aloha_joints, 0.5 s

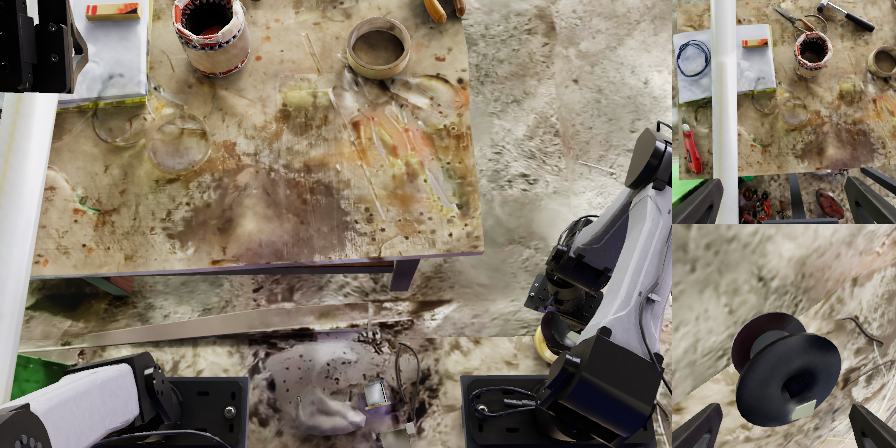R joints -30 186 74 23 23 0, 176 -403 -386, -20 -34 -92, -47 -79 39, 91. L joints 11 75 100 -85 7 12, 272 266 321, 50 -1 -87, -3 -100 -1, 92. Camera -13 0 711, 32 3 -95, 0 -100 -3
[0.200, 1.316, 1.742, -1.475, 0.122, 0.203, 1.00, -0.520, 3.246, 1.285, 0.401, 0.405, 0.003, 0.99]

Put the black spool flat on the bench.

[0.200, 1.316, 1.742, -1.475, 0.122, 0.203, 1.00, -0.609, 3.349, 1.403, 0.426, 0.384, -0.118, 1.00]
